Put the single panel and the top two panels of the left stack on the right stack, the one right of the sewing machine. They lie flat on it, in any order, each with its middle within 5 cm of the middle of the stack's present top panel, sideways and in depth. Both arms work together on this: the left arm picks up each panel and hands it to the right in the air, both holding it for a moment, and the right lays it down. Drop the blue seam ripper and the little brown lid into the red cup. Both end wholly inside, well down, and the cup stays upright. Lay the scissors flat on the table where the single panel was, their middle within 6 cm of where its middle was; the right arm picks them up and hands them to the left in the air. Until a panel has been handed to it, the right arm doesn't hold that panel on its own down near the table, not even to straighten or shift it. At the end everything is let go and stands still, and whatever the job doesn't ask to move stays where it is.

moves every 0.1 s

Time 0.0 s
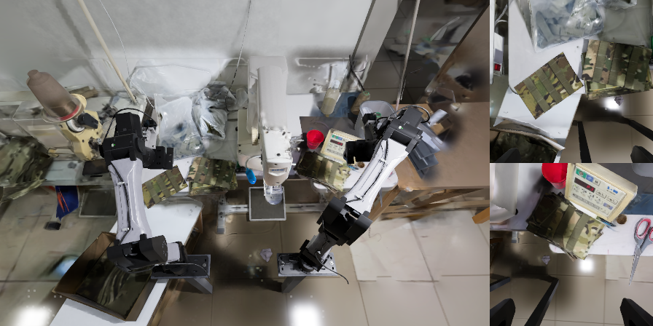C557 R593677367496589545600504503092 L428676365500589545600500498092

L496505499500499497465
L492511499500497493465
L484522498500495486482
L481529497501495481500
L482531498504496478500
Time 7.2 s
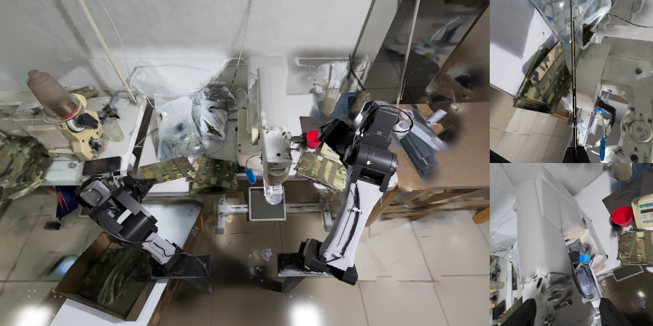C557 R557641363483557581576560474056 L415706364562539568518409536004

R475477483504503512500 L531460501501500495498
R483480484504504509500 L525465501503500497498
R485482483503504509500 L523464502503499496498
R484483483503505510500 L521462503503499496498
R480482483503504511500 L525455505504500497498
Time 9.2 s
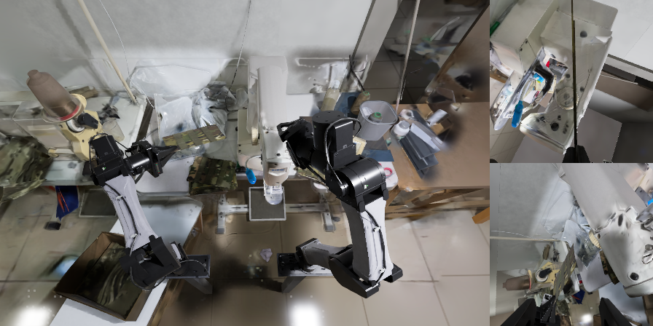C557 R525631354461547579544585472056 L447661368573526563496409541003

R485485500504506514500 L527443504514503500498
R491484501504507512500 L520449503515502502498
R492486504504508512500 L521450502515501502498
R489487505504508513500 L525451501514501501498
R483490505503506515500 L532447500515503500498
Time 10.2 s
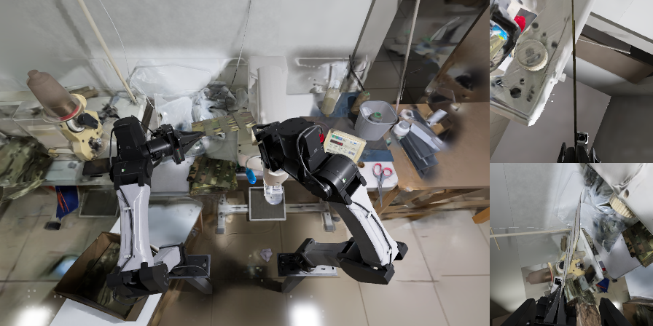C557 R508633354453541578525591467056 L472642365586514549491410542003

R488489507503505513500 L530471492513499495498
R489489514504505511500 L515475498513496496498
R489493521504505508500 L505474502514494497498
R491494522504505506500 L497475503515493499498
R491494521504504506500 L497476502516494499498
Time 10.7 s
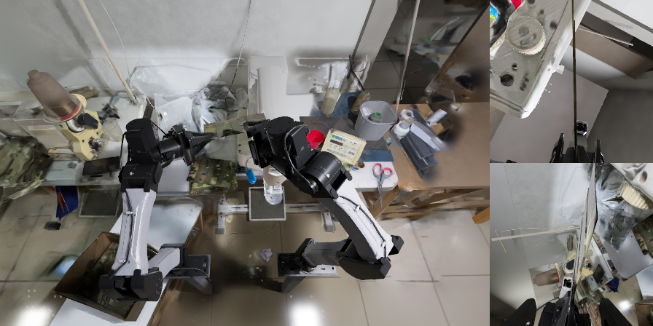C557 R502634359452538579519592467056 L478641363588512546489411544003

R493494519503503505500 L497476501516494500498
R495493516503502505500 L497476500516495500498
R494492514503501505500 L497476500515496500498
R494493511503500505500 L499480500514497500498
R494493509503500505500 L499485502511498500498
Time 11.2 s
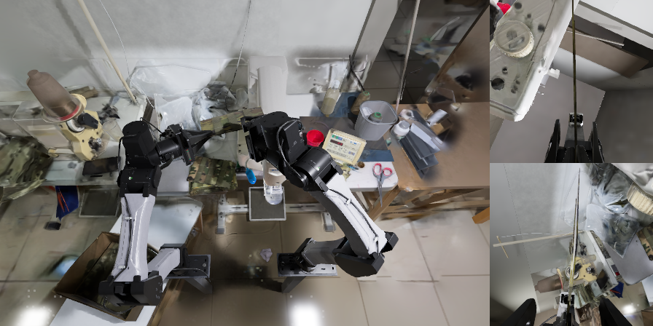C557 R500635364454538580517593467056 L477638363586508551487408537003

R495494509503500504478 L500489503509499500498
R495494510503500504478 L501490502507500500498
R496494509503500503489 L501493501505501500498
R496494506503500503466 L501496500
R497493504503500503466
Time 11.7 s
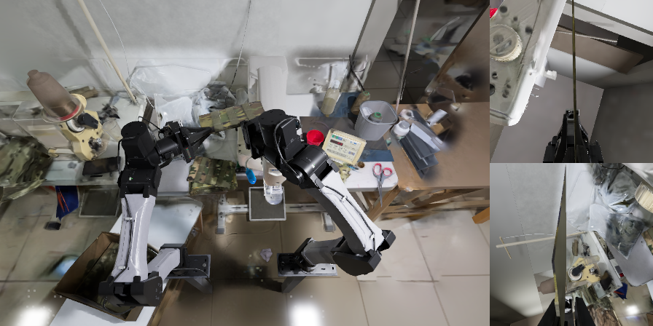C557 R499634367453535581515594468009 L477635363585505552487406531003

R499495502502500502487
hold
hold
hold
hold
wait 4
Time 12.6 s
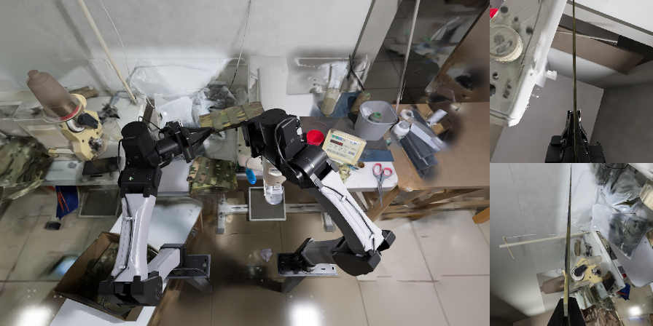C557 R499634367453534581514594469003 L477636364585505552487406531003

hold
L500499500500500500540
L500498500500500500540
R500498499 L500499500500500500525
R501495499
R501495499
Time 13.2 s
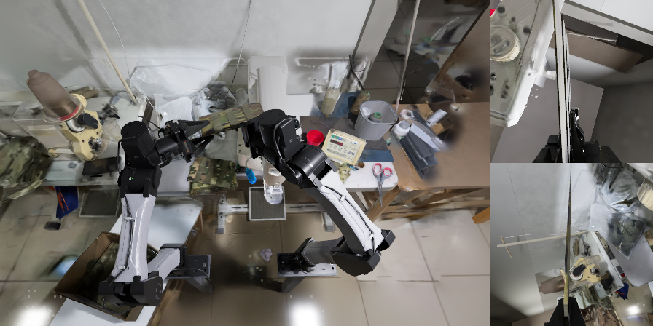C557 R499635367453535581515594468003 L477635364585504552487406530042

R501495499
R509494503501501501498 L487501492
R517492507501503501498 L475500484
R521491509502504501498 L469500478
R529488511502505501498 L483505478498503501540
R535486512503505502498 L499511480498505502540
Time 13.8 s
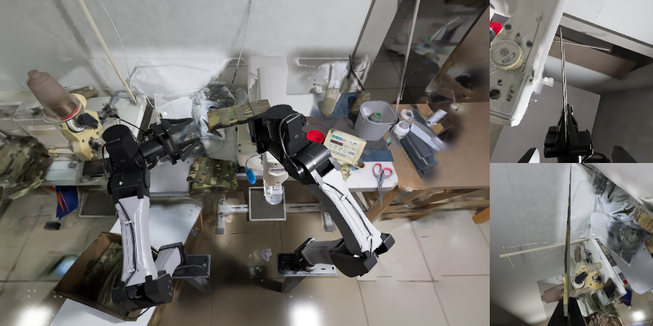C557 R505635372458535583511593466003 L467634362582504557485406529071

R542484513503506502498 L506517487497504502531
R531485506503503501498 L505517491497502502511
R530484503503502501498 L504527496496500503506
R532485503503502501498 L503539501494498504500
R541488507503505501498 L501550505492496505500
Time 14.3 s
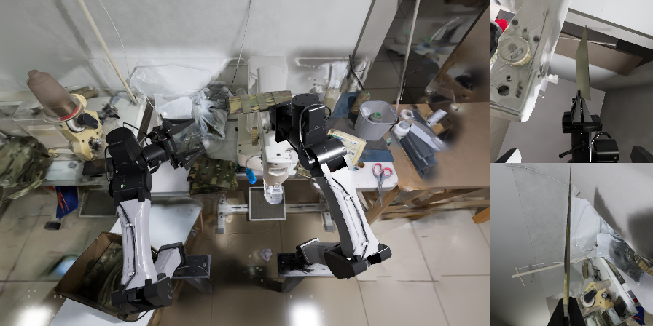C557 R521632380467533588505594467003 L469639361583506555488405529092

R530490503502503500498 L499544505492495505500
R527491500502502500498 L497544505493493506500
R530490501503502500498 L497545504494493507500
R540491505502505500498 L497551504493493507500
R530491502502504500498 L497544503493494506500
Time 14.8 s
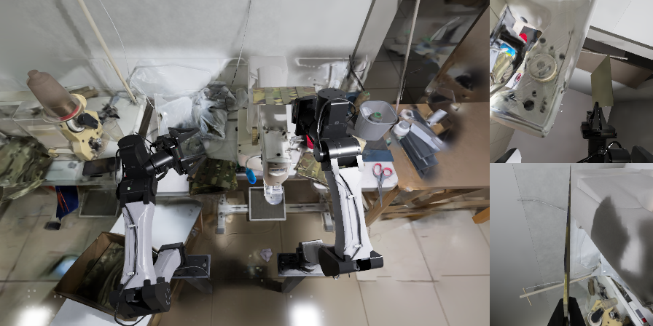C557 R537631384476531592500595468003 L468651364579514559492406534092

R526493501503503500498 L496544503493494507500
R529497503502503500498 L496546502494493508500
R539499506502506500498 L496552501493493509500
R529500505502504500498 L496545500493494507500
R526504506502503500498 L495543500493494508500
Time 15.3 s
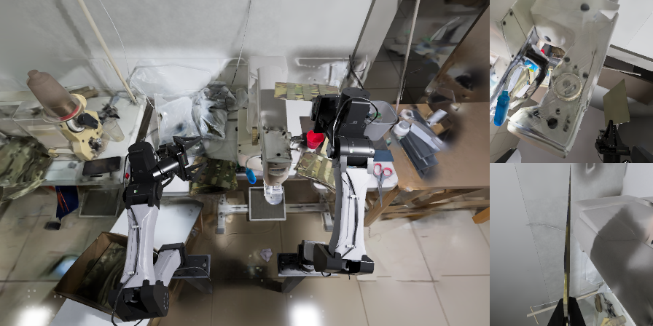C557 R551631385485531594495595468003 L467664366573523564496408538092

R528507506503504500498 L494545500494494508500
R538508507504507500498 L495552498493494509500
R528502503505505499498 L495545498493495508500
R525500499506504499498 L495542498494495509500
R525502497507504498498 L494543498495495509500
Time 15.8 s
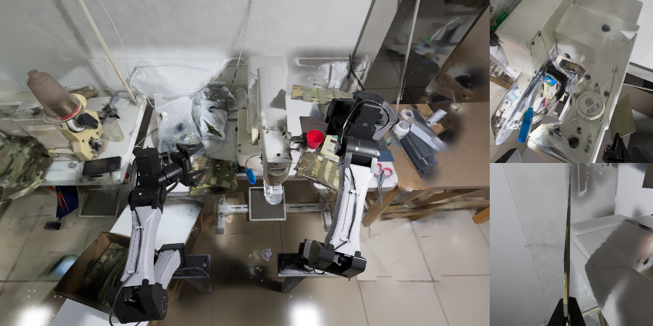C557 R565638388494532595489594467003 L466676367567532567500410543092

R533508496507506498498 L493552498493494510500
R524505497506504498498 L494543498495495508500
R521507497506503497498 L493539499496495509500
R519511496506503497498 L492539499497495510500
R523519494506505497498 L492544499497495511500
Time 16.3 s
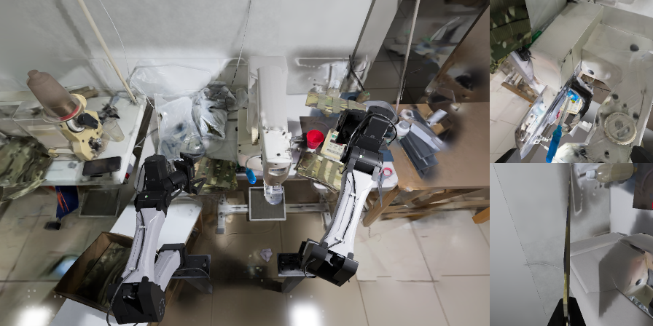C557 R577648386502532595485594469003 L464691367560543568504414551092

R517511496506504497498 L493537499498496509500
R514511497506503496498 L492536500498495510500
R513513496506502495498 L491536501498495510500
R516523494505503495498 L491543501497495511500
R512515495505502495498 L491538500497495510500
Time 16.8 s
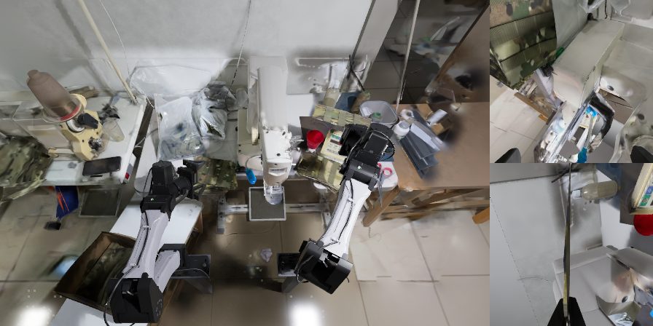C557 R584662385509533594482593469003 L462703368552551569508417555092

R509516497505502495498 L491539501496495510500
R507517497505501494498 L490541503496495511500
R508526496504502494498 L489548503495494512500
R507517497504501495498 L490541501496495510500
R506517498504501494498 L489539501496495511500
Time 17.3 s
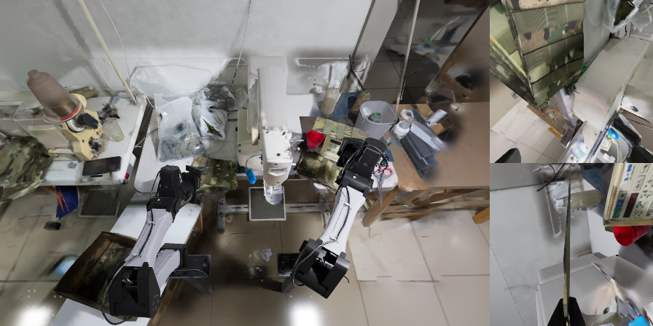C557 R586676383511535593482593467003 L459715369543559568512421561092

R505518499505501494498 L488538504497495511500
R505527498504501494498 L488545504495494512500
R505519499503501494498 L489540501496495511500
R505517500503501493498 L489537502497495511500
R505518502504501493498 L488536505497494511500
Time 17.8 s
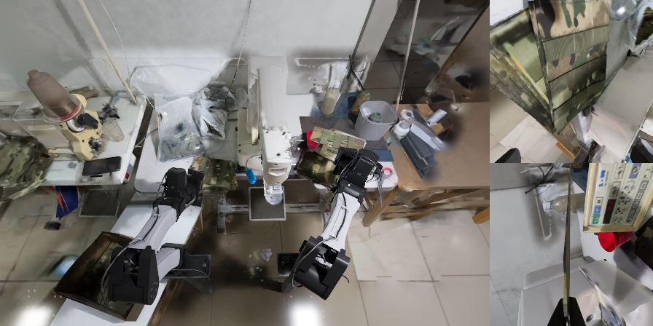C557 R586689383512536593483593466003 L457727372532566567516426565092

R504530502502501493498 L487543506496494512500
R504524502502501494498 L488536502496495511500
R504524505501501494498 L490529505497495509500
R504527506501501493498 L493524509497496508500
R503536506500502493498 L494527512495497508500
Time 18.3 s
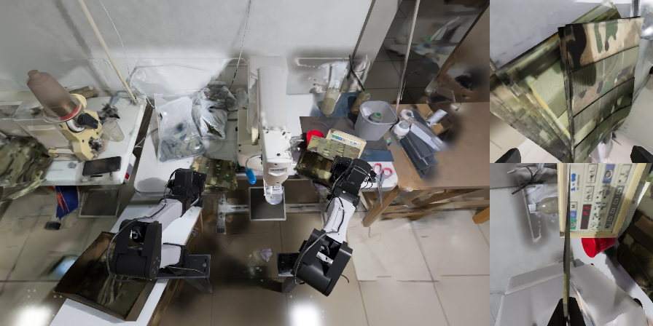C557 R586703383512538592485592464003 L455739375523574564520432571092

R502529505500501494498 L495519510497497507500
R502526507500501494498 L497507515499498505500
R503521509502501493498 L499501516501499504500
R501524508501501493498 L500503515499500503500
R500523506500501494498 L500505511498500503500
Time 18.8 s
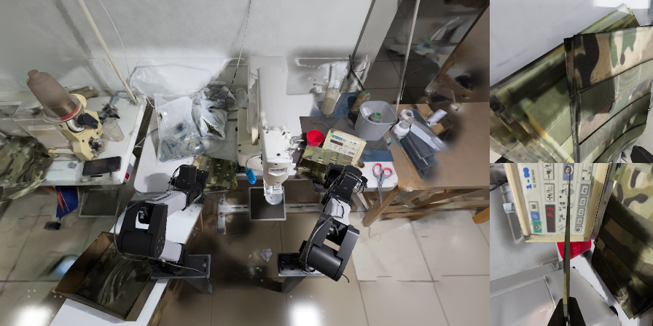C557 R584717384511541590487591460003 L455743380520576561521436573092

R502515506501501493498 L501504509
R503510506502501493498 L501503507
R503510505501501494498 L500501507
R502509503501502495498 L499500508
R502508503501502496498 L499499508
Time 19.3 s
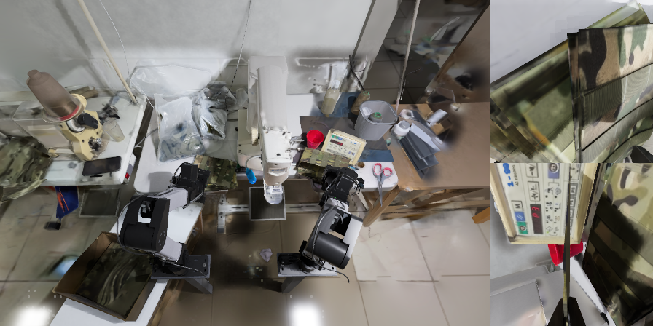C557 R584722386511541590490591460003 L455745381520578559522438575092

R502508502500501496498 L499499509
R502509502500501496498 L499498510502500502500
R502509502500501496498 L499497510502500502500
R501508501500501496498 L499496510503500502500
R502505501500502497498 L499495510504500502500
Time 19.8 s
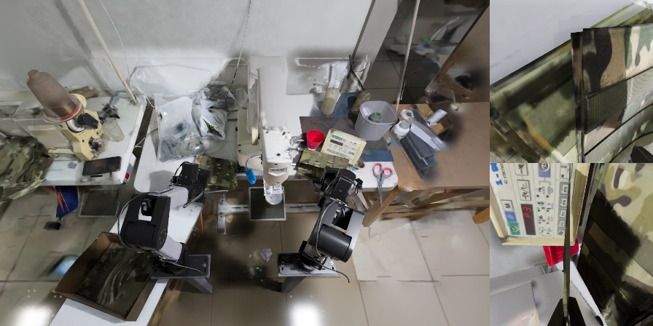C557 R584725386511541590490591460003 L456745381519580557522439576092

R502502500500502497498 L499495510504500502500
R502502500500502497498 L499495510504500502500
R502503500500502497498 L499495510504500502500
R502503500500501497498 L499495510504500502500
R502503499 L499495510504500502500
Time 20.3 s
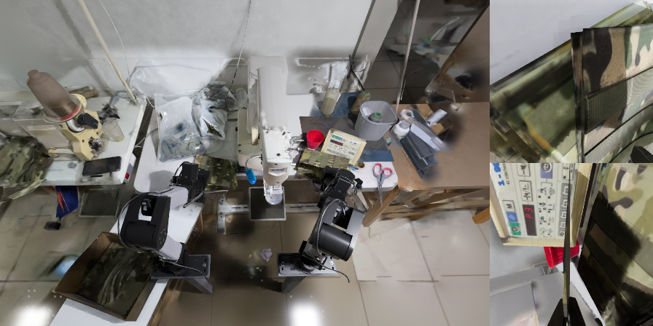C557 R584726386513541591492591460003 L456745381519580557522440576092

R502501499 L499495510504500502500
R501500500 L499495510504500502500
L499495510504500502500
L499495510504500502500
L499495510504500502500
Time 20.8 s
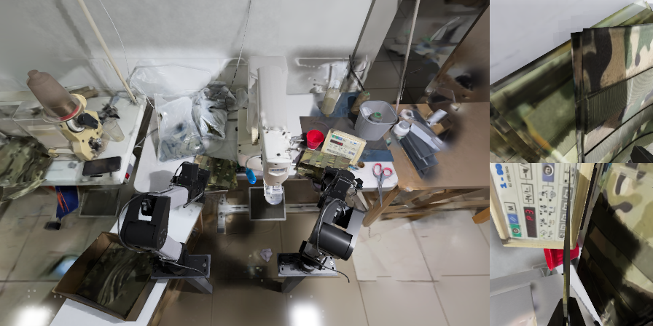C557 R584725386514540590493592460003 L456745381519580557522440576092

L499495510504500502500
R497498496495500501498 L497495495504500502500
R496495492490500502498 L494494481504500502500
R496493491488500502498 L493494473504500502500
R498496495491500502498 L492491470502500502500
R499507496493500502498 L491492472499500503500
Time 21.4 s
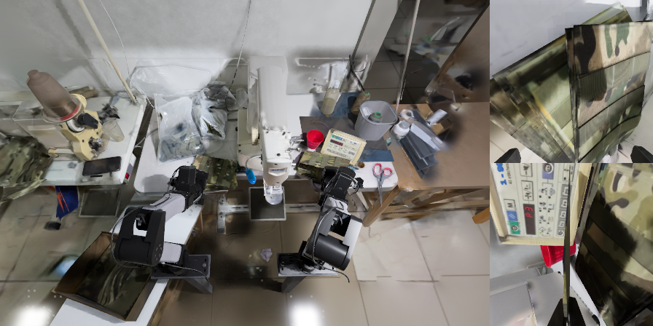C557 R583724385513546588493589455003 L455739378520574564521433571092

R498521493494500502514 L492486476490498504500
R498527492496500502511 L493481475482496505500
R498529490497501501507 L493476479478495506500
R500525490497501501508 L493485487480493506460
R502518492498501500509 L493503488481493505460
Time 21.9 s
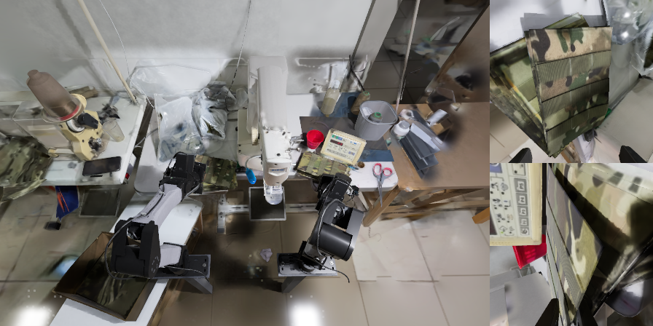C557 R581735381512553584490585448019 L455725380517578560520438575063

R502509485495501500505 L494518497478491505460
R499505476491500501500 L495521509476489505460
R500501476491500501500 L496514511481490505460
R498503466487501502500 L495509515483490505477
R494510458482500505500 L494511514481489505500
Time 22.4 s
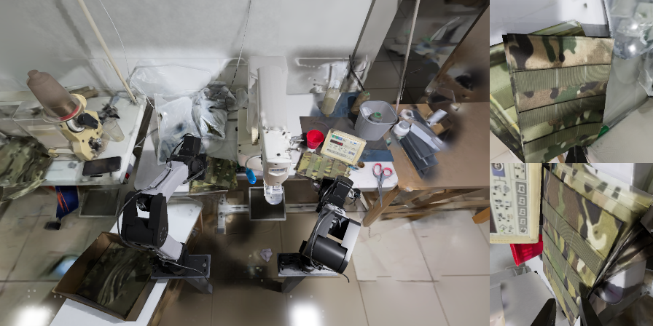C557 R582734375513556582493583444022 L456726391511587548514451586000

R492513457481500506500 L494513512481490505500
R491504462482500506500 L494516512481489505500
R490495467482499507500 L493519511480489505500
R493488475486500506500 L493520507481490505500
R496481482490500505524 L493525508481490504500
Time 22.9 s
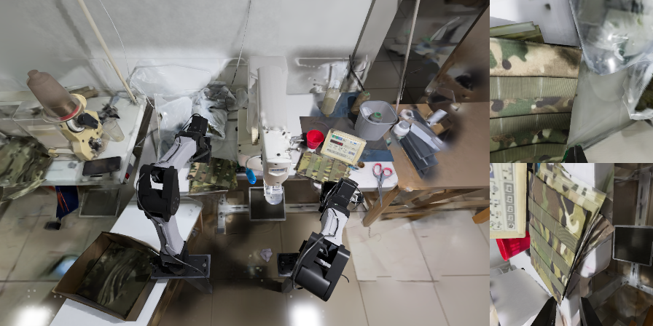C557 R580730367512566574492575434027 L458726407506591540505460591000

R495484483491499505524 L492528507480490504500
R496486485492499505513 L491527506481491504500
R496476487494498504500 L492528502482491504500
R495470488496497504500 L490526496482492505500
R495467489497497504500 L490523495483492505500
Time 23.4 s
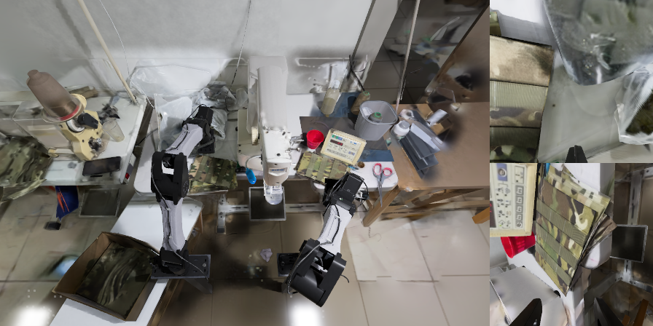C557 R581722365512570571493572431046 L460731419505594533498467595000

R493471489497496505500 L489523493484493505500
R490478489496496506500 L488522488484494505500
R489487489496497506500 L487520482485495505500
R489488490497497506500 L487519481486495505500
R490488490498497506500 L487519481486495505500
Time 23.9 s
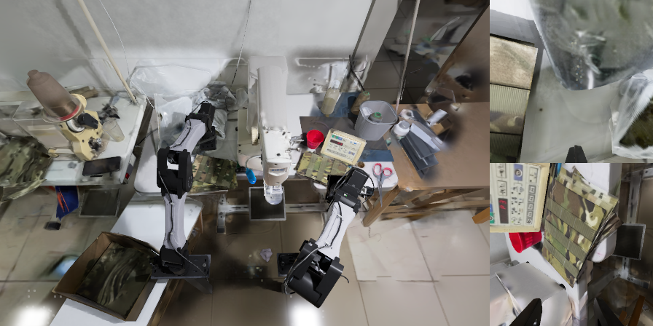C557 R581716364510571569494570429046 L461733423503596529495471596000

R492483492499498505500 L487519484487495505500
R493482493499498505500 L487520484487496505500
R492483493499498505500 L487520482486496505500
R492484492499498505500 L487519483486496505500
R492487492499498505500 L487518482487496505500
